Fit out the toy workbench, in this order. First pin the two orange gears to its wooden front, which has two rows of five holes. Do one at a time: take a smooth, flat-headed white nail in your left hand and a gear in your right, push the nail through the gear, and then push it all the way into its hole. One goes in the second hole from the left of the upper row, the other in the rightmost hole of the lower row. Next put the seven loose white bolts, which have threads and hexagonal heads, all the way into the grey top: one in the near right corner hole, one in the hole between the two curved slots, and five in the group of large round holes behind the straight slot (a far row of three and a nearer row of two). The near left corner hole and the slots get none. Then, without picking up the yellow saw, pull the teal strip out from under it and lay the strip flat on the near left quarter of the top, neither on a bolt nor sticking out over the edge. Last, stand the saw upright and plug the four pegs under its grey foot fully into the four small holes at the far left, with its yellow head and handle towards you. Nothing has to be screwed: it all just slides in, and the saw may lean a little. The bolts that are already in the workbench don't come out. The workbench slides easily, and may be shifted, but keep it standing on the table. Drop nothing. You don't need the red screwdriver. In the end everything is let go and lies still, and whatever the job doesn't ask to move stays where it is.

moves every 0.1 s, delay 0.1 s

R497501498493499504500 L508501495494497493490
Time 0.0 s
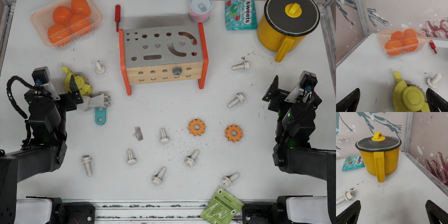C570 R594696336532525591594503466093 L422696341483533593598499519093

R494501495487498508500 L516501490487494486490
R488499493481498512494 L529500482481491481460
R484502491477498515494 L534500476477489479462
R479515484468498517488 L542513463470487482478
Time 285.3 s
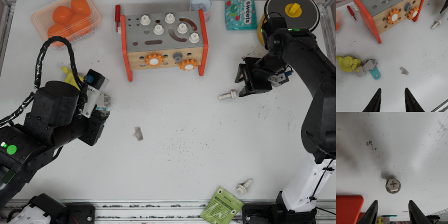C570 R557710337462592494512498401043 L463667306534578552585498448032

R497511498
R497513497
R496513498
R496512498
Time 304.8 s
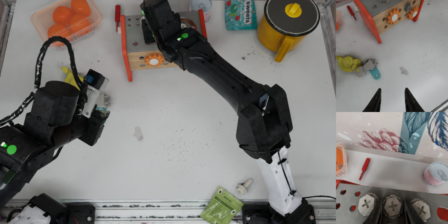C570 R497682382486562578598499518034 L463667306534579552585498448032

R530462437484477467509
R541469419480471461507
R545485406477467460500
R544501401474465460500
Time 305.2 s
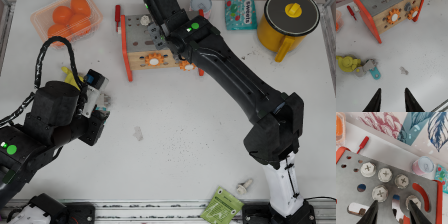C570 R506672365492577564587474542043 L463667306534579552585498448032

R543514403473465462500
R543517407474466465500
R542514412476467470500
R541508417478469475500
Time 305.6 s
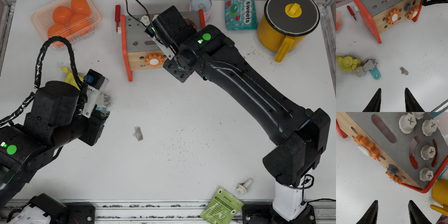C570 R518679338505592539557465574043 L463667306534579552585498448032

R537504424481471479500
R535504428482473482500
R533505433483474484500
R532506436483476485500
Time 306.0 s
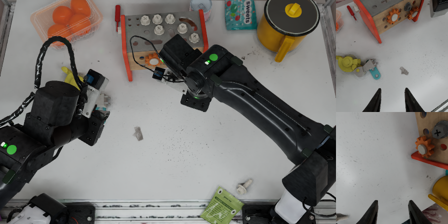C570 R527682318514596524529473592043 L463667306534579552585498448032

R531505440485477487500
R530505442486479488500
R529505445487480489500
R528504448488481490500
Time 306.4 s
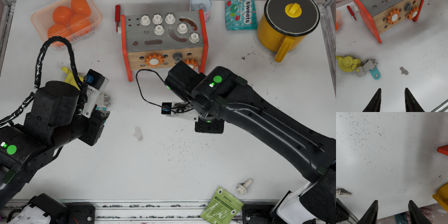C570 R534686304521596516506482598043 L463667306534579552585498448032

R527505451489482491500
R527505452489483491500
R527505454490483492500
R526505456490484492500
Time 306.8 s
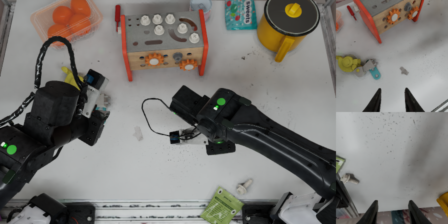C570 R539689292525596512488491599043 L463667306534579552585498448032

R526505458491485493500
R525505460492485493500
R525505461494486495500
R525505462496487496500
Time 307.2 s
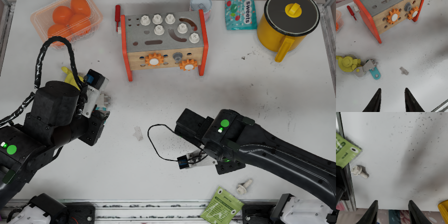C570 R543692281528595510473497596043 L463667306534579552585498448032

R524506465497488497500
R522506467498488498500
R520508470498488498500
R519508472498488498500
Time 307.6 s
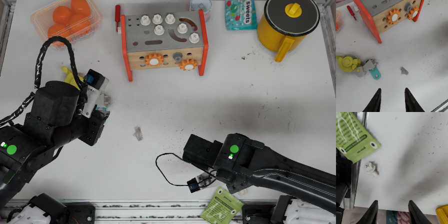C570 R548695272527595513461498592043 L463667306534579552585498448032

R519509474498488498500
R519509476498488498500
R518510478498489498500
R517510480498490498500
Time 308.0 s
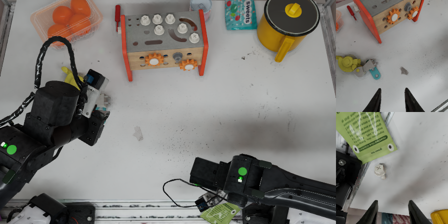C570 R550699266525595517450498587043 L463667306534579552585498448032

R515512484499492497500
R513514488499494497500
R512515492499497497500
R510514495
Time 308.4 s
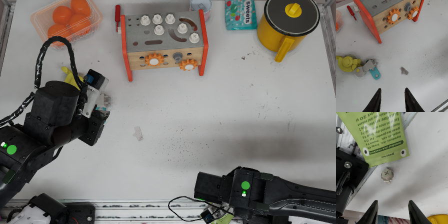C570 R552703263524595518444498583043 L463667306534579552585498448032

R509509495
R509504496
R510502495
R511501495499499497500
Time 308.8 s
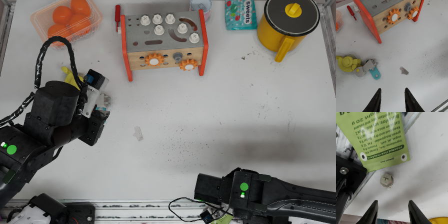C570 R551705263522596519444497583043 L463667306534579552585498448032

R512501495498499496500
R513501495498499496500
R513500495498499496500
R513500495498499496500
R513500494498499496500
R513500494498499496500
R513500495498500496500
R513500495498500496500
R513500495498500496500
R513504494498499496500
R514507494498499496500
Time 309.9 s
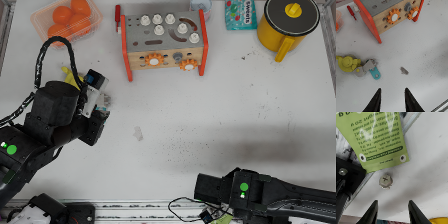C570 R551705263522596519444497583043 L463667306534578552585498448032

R513509495499498496500
R509509497499498498500
R507510498
R506510498
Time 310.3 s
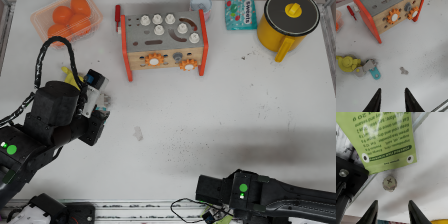C570 R553708263524595518443499582043 L463667306534578552585498448032

R506511498
R506511498500498498500
R507511498499497498500
R507511498499497498500
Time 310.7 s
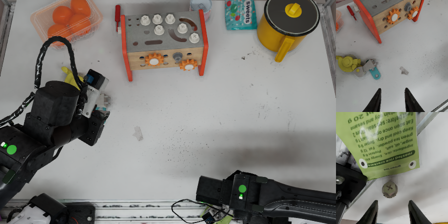C570 R553712262523595518442499582043 L463667306534578552585498448032

R507510499
R506510499
R506509499
R506509499
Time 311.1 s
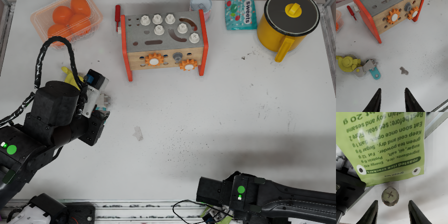C570 R553715262523596518441499580043 L463667306534578552585498448032

R507508498
R507507499
R507506499
R507506499
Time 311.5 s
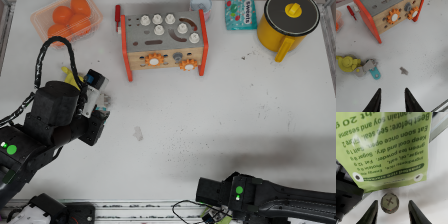C570 R553717262522596519440498580043 L463667306534578552585498448032

R508505498
R509505498
R508504498
R508504498500500497500
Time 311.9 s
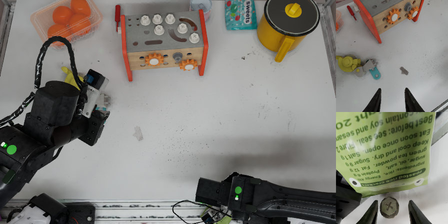C570 R553718262522596519440498580043 L463667306534578552585498448032

R508503498500500497500
R509502498500500497500
R509501499500500497500
R509501498500500497500
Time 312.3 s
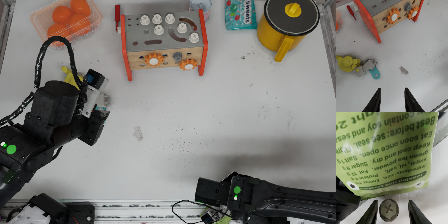C570 R553719262522596519440498580043 L463667306534578552585498448032

R509501498500500497500
R509501498499500497500
R509500498499501497500
R509500498499500497500
R509500498500500497500
R509500498500500497500
R509500498500500497500
R509500498500500497500
R509500498500500497500
R509500498499500497500
R508500498
R508500498
R508499498
R507499498
R507499499
R507499499
R508499499
R507499499
R507499498
R507499498
R507499498
R508499499
R508499499
R507499499
R507499499
R507500499
R507499499
R507499499
R506499499
R506499499
R506499499
R506499499
R506499499
R506499499
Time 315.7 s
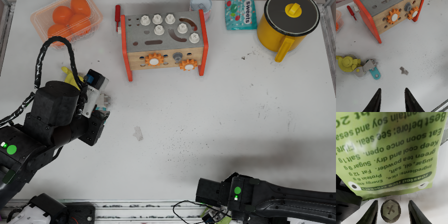C570 R554719262523596518440499580043 L463667306534578552585498448032

R504500499
R503500499
hold
hold
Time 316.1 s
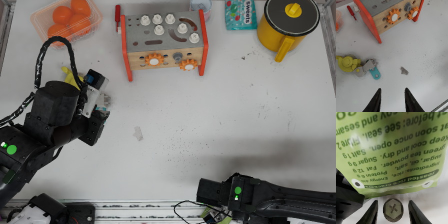C570 R555719262524595518440500580043 L463667306534578552585498448032

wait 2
R501500500500500500460
R500500500501500500460
R500500500501500500472
R500500500500500500472
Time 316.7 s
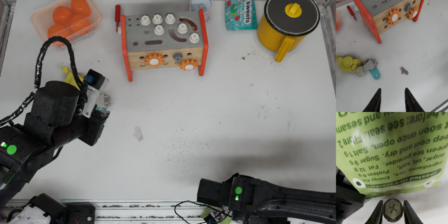C570 R555719262525595518440500580029 L463667306534578552585498448032

R500500500500501500472
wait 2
R499484500501501501490
R499469501501502502490
R489456513507516513490
R480451525513531523490
R474454537516543529490
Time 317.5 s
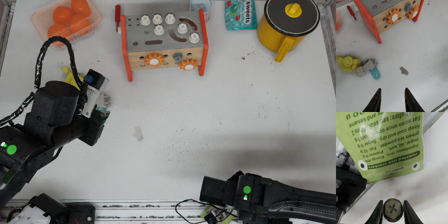C570 R552709264516597520449490586029 L463667306534578552585498448032

R470457545517547531490
R463458552517548534490
R455457558518548537490
R449455563519545540490
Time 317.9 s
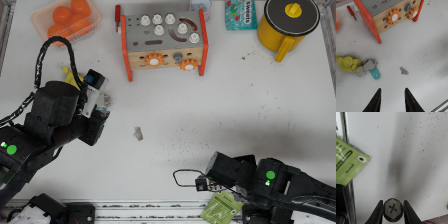C570 R546698277502595531498469595029 L463667306534578552585498448032

R445454567520543541490
R446455568519540541490
R446454568518537541490
R448453566518533540490
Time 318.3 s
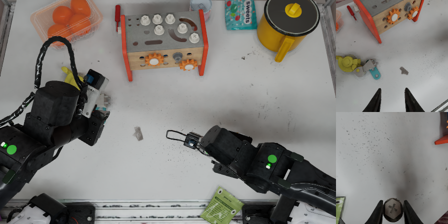C570 R535690293490588547544462581029 L463667306534578552585498448032

R449452565517530539490
R452452562517526537490
R455452560516524535490
R457453557515522533490
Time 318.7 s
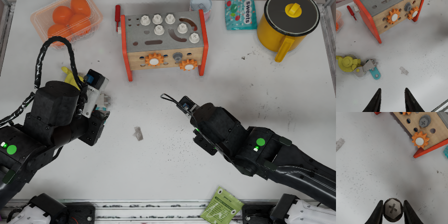C570 R524683308481578560571469563029 L463667306534578552585498448032

R459454555515520532490
R462455553514518530490
R465456551514517528490
R467456549513515527490
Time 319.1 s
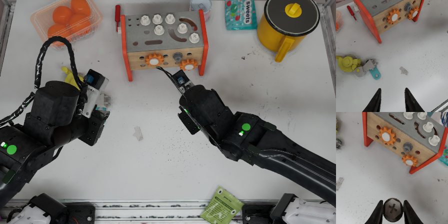C570 R515677321478569568585480549029 L463667306534578552585498448032

R468457547513514525490
R470458545512513524490
R471459544512512522490
R473460543511511521490
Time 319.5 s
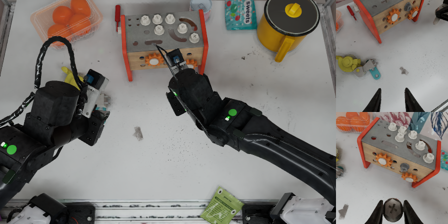C570 R508672331476562574591490539029 L463667306534578552585498448032

R474462542510510519490
R475463541509509516490
R476464540509507513490
R477466538508506511490
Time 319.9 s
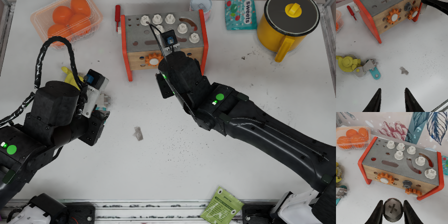C570 R502667341475558578594496533029 L463667306534578552585498448032

R479470537507506509490
R481474535506506507490
R482478533505505506490
R484481532505505506490
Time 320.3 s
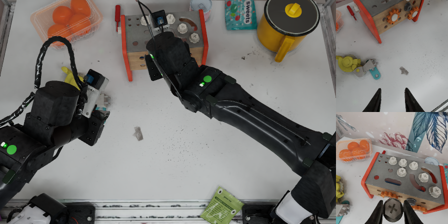C570 R496662350475555580595498531029 L463667306534578552585498448032

R486482532505505506490
R487485531505505506490
R488488530504505506490
R489492528504504505490
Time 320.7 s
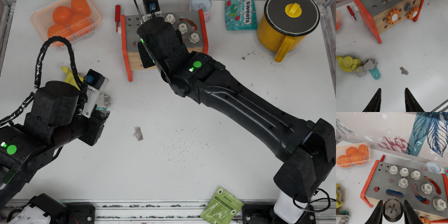C570 R493662357477555580596498529029 L463667306534578552585498448032

R490495527505504506490
R491496525505503506490
R491495524505502506490
R490489520506502507490
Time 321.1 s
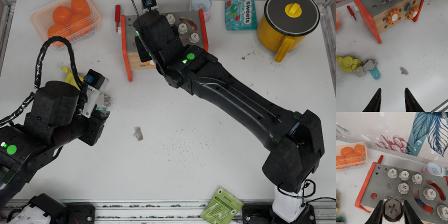C570 R493666362480557579596497527029 L463667306534578552585498448032

R490484516507501507490
R491482512507501507490
R490482512507501507490
R490482512507501508490
R491482512507501508490
R490482512507501507490
R490482512507501507490
R490482512507501507490
R491482512507501507490
R491482512507501507490
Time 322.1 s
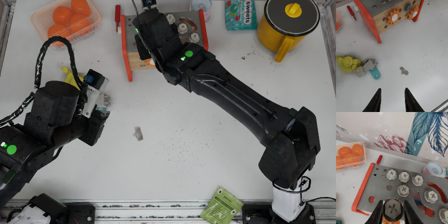C570 R492666363480557580596497527029 L463667306534578552585498448032

R492484511506501507490
R493486510506501506490
R493486510506501506490
R493487509505501506490
R493487509505501506490
R493487509505501506490
R493487509505501506490
R493488509505501506490
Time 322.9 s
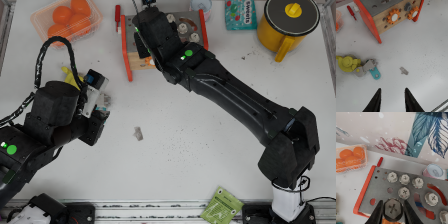C570 R492665363479556580596498526029 L463667306534578552585498448032

R493488509505501506490
R494489508505501505490
R495490507504501505490
R496490507504501504490
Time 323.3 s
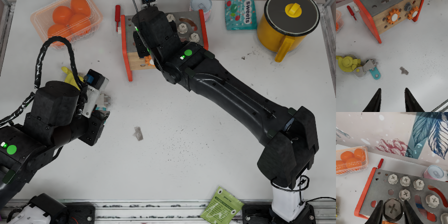C570 R491664364479554581596499526029 L463667306534578552585498448032

R496491506504501504490
R496491506504501504490
R496491506503501504490
R496492506503501504490
R496492506503501504490
R497493505503501504490
R497493505503501504490
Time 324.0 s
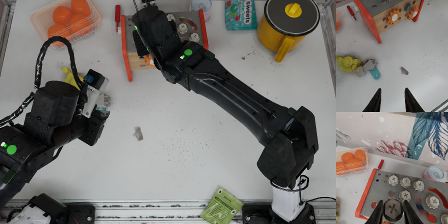C570 R491664364478554581596499526029 L463667306534578552585498448032

R497493505503501504490
R497493505503501504490
R497493505503501504490
R497494505503501503490
R498496504
R499498503
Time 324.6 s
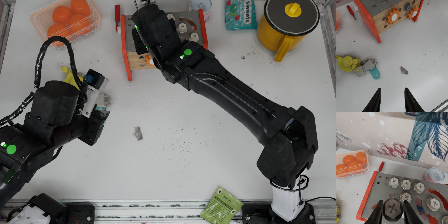C570 R490662365477551583597501526029 L463667306534578552585498448032

R500499502
hold
hold
R498504511
R496508521
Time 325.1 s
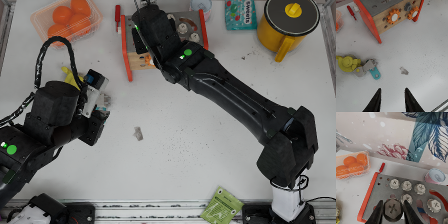C570 R490662366477551583597501526029 L463667306534578552585498448032

R496513523
R497517517
R497514509
R494508505
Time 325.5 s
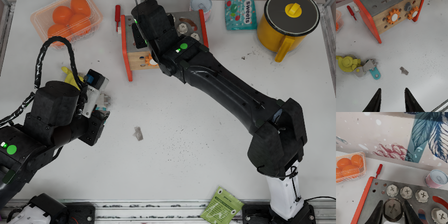C570 R490667372479552583597501524029 L463667306534578552585498448032

R495504502
R496503501
R498501500
R498502500
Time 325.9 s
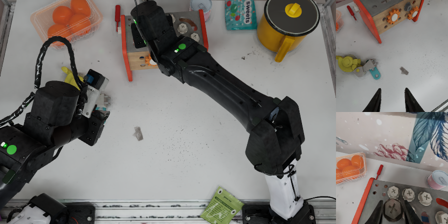C570 R489668373478551583597502524029 L463667306534578552585498448032

R498502500
R498502500
R498503500
R498502500
R498502500
R499502500
R499502500
R498502500
R499502500
R498505500499499500490
R498509500
R498511500
R498513501498499499490
R498516500496501501490
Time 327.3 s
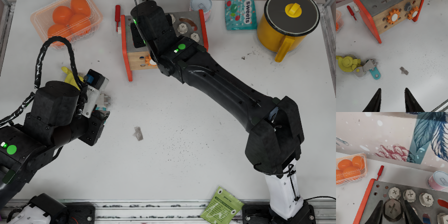C570 R488668374477550584597503524029 L463667306534578552585498448032

R499518500495503503490
R499516499497499497490
R500512499500495490490
R500511499499497494490
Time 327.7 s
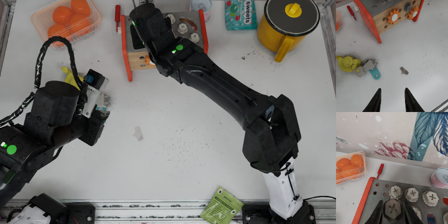C570 R488671374478552583597503524029 L463667306534578552585498448032

R500512499497500500490
R499514499497500499490
R499514499498499497490
R500512499498498496490
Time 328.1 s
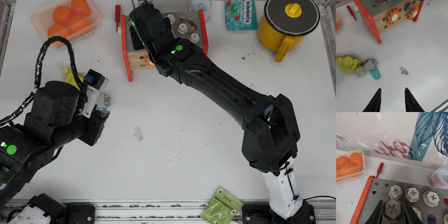C570 R488673374478552582597502524029 L463667306534578552585498448032

R500510498498498496490
R500507498499498497490
R500507498499498497490
R500507498499498497490
R500507498499498497490
R500507498499498497490
